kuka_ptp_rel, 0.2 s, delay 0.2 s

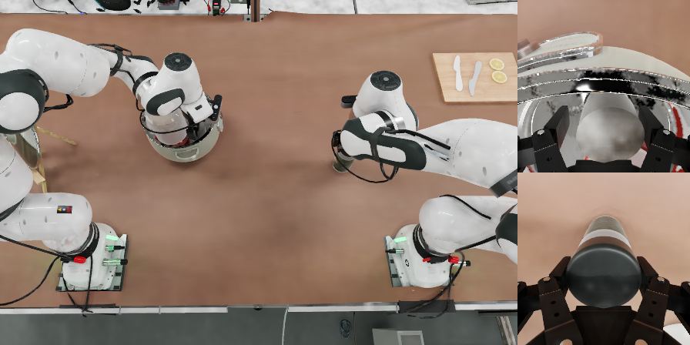R joints -1 -24 42 -159 24 139 15, 290 -300 138, 0 0 -100, 9 -100 0, 66. L joints 2 17 -40 -135 20 147 46, 393 204 74, -1 0 -100, -99 17 1, 74. Camera -223 -5 1148, 39 0 -92, 0 -100 0

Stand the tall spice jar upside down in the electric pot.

R: PTP_REL {A1 1.48, A2 -2.35, A3 -4.65, A4 1.83, A5 1.78, A6 -4.36, A7 -2.94}
R: GRIP(26.4)
L: PTP_REL {A1 1.83, A2 -2.68, A3 -2.43, A4 0.29, A5 -3.23, A6 -2.23, A7 2.12}
L: GRIP(74.4)
